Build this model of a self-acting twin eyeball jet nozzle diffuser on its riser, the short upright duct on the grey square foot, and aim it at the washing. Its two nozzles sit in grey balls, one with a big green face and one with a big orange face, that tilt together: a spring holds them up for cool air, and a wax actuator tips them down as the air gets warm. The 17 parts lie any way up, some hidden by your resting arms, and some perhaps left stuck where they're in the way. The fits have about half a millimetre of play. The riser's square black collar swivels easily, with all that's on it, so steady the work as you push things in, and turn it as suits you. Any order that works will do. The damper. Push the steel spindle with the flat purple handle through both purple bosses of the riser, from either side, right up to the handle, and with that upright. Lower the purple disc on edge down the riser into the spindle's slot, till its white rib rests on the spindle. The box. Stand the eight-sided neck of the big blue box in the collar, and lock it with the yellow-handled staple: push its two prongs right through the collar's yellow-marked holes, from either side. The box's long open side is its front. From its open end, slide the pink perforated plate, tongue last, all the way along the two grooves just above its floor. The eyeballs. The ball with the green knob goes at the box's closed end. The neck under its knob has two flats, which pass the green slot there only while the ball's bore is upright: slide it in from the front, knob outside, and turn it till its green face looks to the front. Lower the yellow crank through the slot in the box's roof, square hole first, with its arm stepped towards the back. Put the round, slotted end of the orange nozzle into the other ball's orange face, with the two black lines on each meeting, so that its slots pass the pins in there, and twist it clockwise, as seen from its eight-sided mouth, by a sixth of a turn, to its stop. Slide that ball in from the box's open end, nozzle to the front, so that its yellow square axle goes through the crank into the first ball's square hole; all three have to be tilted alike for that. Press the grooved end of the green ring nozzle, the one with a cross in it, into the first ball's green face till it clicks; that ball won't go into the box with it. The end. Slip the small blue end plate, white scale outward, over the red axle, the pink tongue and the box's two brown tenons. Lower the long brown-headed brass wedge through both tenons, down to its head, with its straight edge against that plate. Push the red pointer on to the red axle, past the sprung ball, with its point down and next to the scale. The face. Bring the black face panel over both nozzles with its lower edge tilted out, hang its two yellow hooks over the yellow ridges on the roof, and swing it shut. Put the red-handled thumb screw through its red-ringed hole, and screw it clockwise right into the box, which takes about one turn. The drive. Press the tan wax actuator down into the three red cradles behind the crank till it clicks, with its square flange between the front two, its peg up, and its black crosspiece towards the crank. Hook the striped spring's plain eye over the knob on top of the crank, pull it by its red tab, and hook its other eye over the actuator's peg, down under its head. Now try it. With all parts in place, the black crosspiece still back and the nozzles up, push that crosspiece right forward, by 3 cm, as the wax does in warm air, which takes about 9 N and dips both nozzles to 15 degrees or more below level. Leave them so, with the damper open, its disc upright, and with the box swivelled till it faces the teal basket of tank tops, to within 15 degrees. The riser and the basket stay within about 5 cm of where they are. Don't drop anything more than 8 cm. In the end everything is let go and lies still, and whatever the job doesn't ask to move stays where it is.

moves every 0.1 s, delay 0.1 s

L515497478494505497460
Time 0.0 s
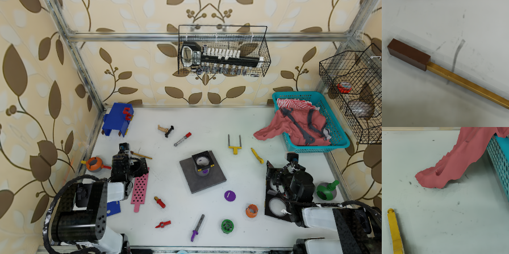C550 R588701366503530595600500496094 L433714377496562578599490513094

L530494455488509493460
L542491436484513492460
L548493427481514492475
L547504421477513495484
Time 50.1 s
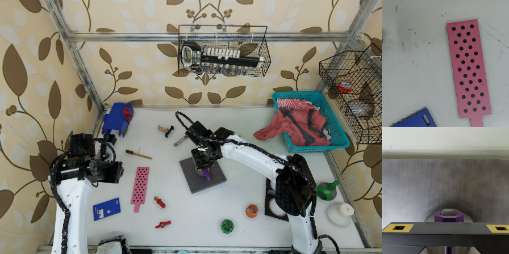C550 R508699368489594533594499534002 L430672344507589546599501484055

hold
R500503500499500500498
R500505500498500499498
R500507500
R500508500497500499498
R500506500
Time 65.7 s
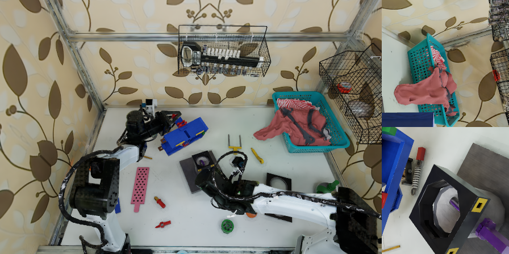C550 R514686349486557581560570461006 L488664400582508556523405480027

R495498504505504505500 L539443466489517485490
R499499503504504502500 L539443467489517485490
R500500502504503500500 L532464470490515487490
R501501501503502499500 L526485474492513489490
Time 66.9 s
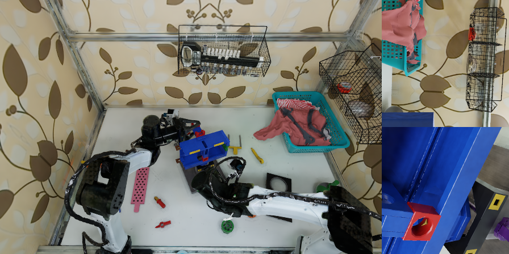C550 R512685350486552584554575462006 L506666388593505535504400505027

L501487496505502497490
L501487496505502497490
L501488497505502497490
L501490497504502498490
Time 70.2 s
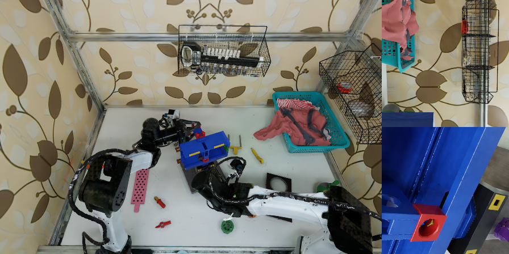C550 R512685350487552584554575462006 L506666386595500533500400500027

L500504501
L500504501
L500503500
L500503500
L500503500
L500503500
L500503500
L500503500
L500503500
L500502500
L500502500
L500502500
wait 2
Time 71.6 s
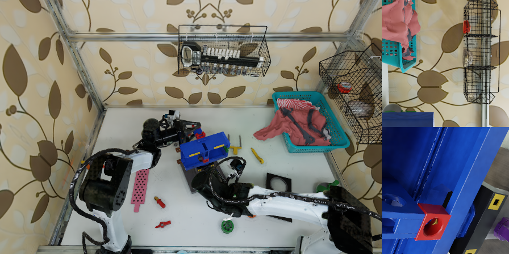C550 R512685350486552584554575462006 L506667386594500533500400500027

L499502501
L500505501
L500506501
L500507501
L499506500
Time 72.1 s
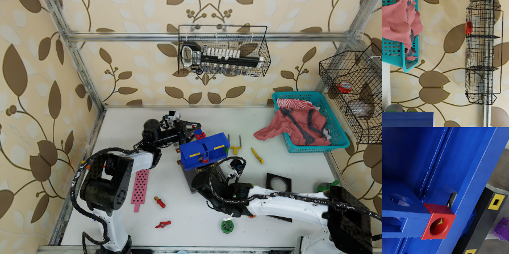C550 R512685350486552584554575462006 L506669387594501533501400501027

L499503500
L499504500
L499505500500500499490
L499505500
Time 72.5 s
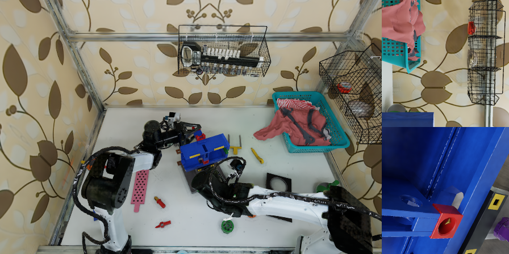C550 R512685350486552584554575462006 L506670387594501533501400500027

L500508500498500500490
L500511500
L500511500
L500511500
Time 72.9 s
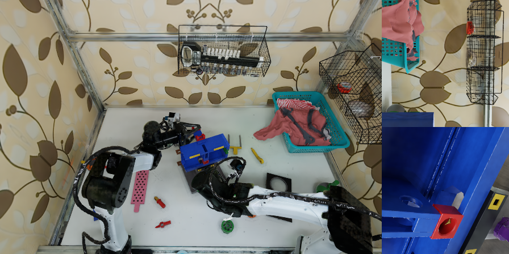C550 R512685350486552584554575462006 L506670386594500533500400500027

L500511500497500502490
L501511500497500502490
L501511500497500502490
L501511500497500502490
L501510500497500502490
L500510500497500502490
L500510501497500502490
L500500500500500500490
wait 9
R523497497496497488500
R545494494492494476500
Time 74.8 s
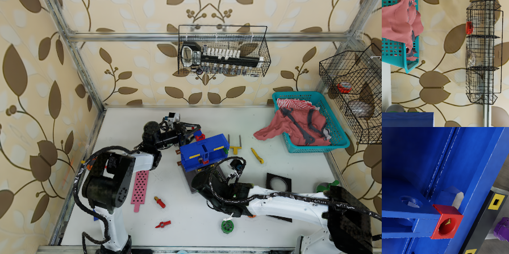C550 R512686350487553584555575462006 L506670386594500533500400500027

R566488491488490467500
R578483490486487464500
R581485486483483464500
R580489483480480464500
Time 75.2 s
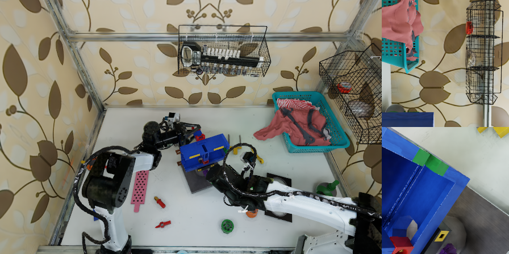C550 R533682349498565576577549460006 L506670386594500533500400500027

R578491481479476467500
R576490481478474471500
R574487480480472477500
R570485480481469481500
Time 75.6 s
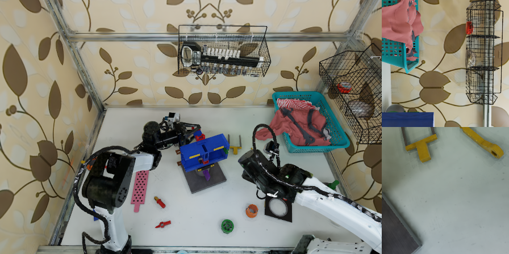C550 R557680346507577563591520464006 L506670386594500533500400500027

R567484480484467485500
R563484481486464488500
R553485483490464492500
R544485485494464495500
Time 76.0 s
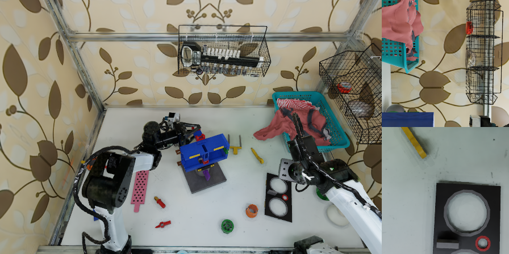C550 R584676342509587549598502479006 L506670386594500533500400500027

R524486489498467498500
R511486493501471499500
R497488498502477500500
R493490501503485501500
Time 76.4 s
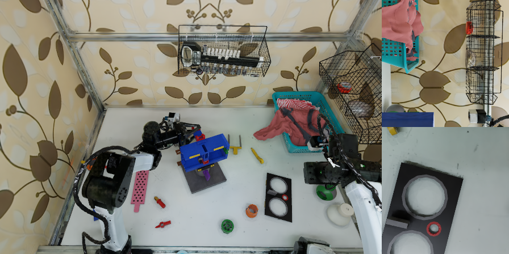C550 R597675338502590544600499499006 L506670386594500533500400500027

R492490502503490501500
R495490503504494501500
R496490503504496501500
R497490503504497501500
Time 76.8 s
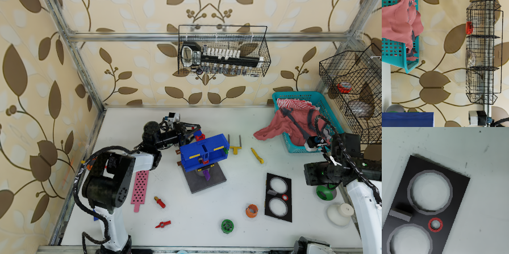C550 R596674338498590543600499508006 L506670386594500533500400500027

R497491503504498501500
R498493502503499501500
R499496501
R500497500
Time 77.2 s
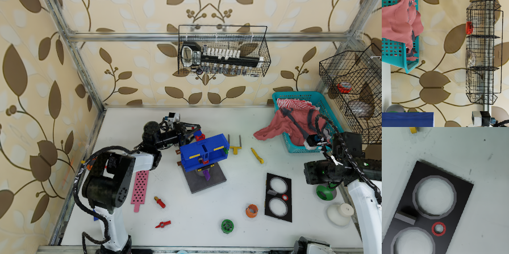C550 R595673339495589546599500511006 L506670386594500533500400500027

hold
hold
hold
hold
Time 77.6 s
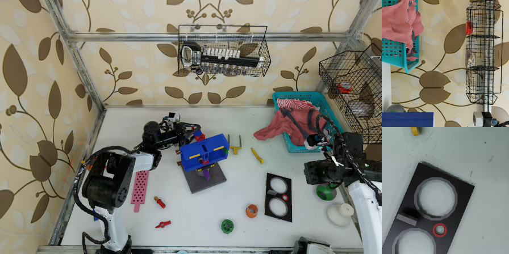C550 R595672339495588547599500511006 L506670386594500533500400500027

hold
L502499502500504500490
L505498503500508500490
L508498502500513500490
L509498502500514500490
L506498501500510500490
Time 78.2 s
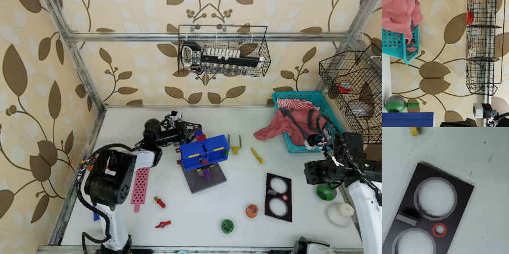C550 R595672339495588547599500511006 L508670387597500525500400500027

L503498501500506500490
L501498501
L500498502
L500498502
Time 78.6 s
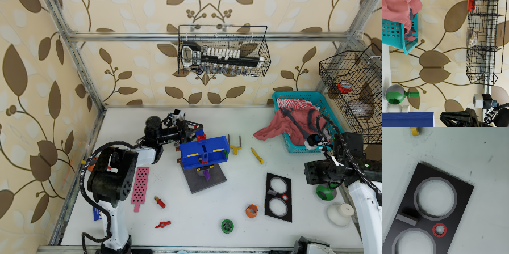C550 R595672339495588547599500511006 L509670387598500520500400500027

L500498502
L500498502
L500498501
L499498501
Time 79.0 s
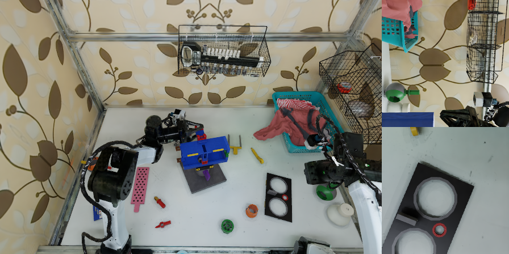C550 R595672339495588547599500511006 L509670387598500518500400500027

L499498501
L499498501
L499498501
L499498501
L499498501
L499498501
L499498501
L499498501
L499498501
L499498501
L500498501
L500498501
L499498501
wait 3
L500499500500500500514
L499500500500500500512
L499500500500500500511
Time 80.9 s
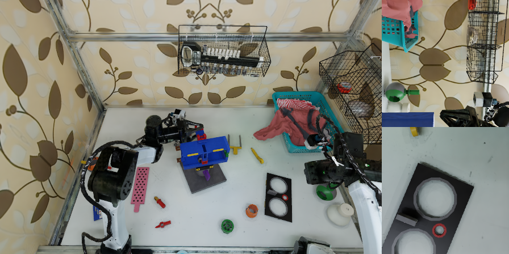C550 R595672339495588547599500511006 L509670387598501518500400501032

L502499499
L504498497
L505497496
L505496496
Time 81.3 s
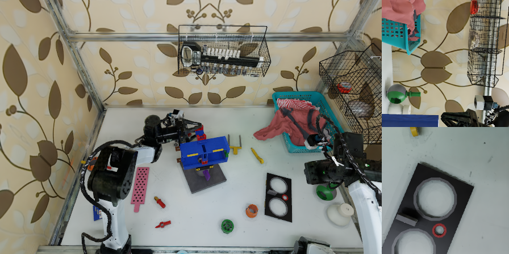C550 R595672339495588547599500511006 L508671388598501519501400503038

L505496496
L505495496
L504496497
L503496497
L503496498
L502496498
L501497499
L500497500
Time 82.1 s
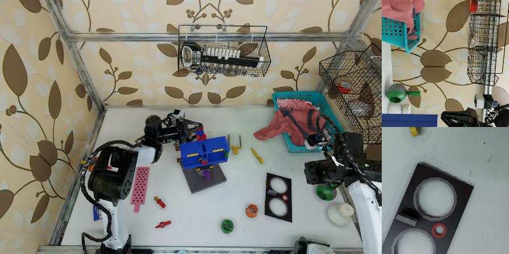C550 R595672339495588547599499511006 L508671387598501519501400502038

L500498500
hold
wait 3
L486499497
L472500494
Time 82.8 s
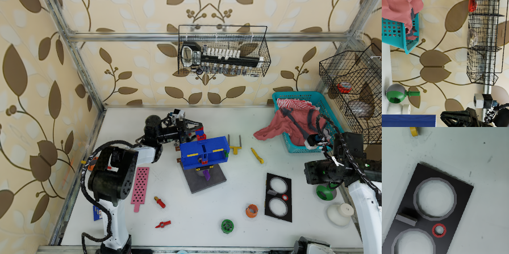C550 R595672339495588547599499511006 L508670387598500518500400501038

L464488492
L459475490
L473447489
L487429488
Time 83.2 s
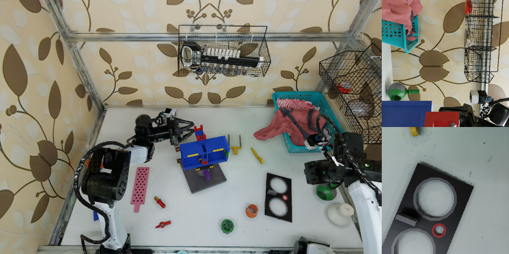C550 R595672339495588547599499511006 L498668387598501518501400503039

L500415483500496501500
L509404473502492503500
L523442456494483511500
L536484448487476518500
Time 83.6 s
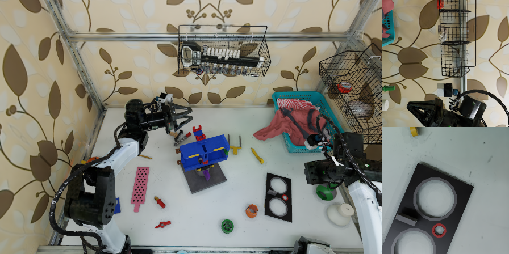C550 R595672339495588547599499511006 L500639380598499521500400496039

L540516448486471529500
L534531453488468538500
L525541467496467546500
L516544476503469550500
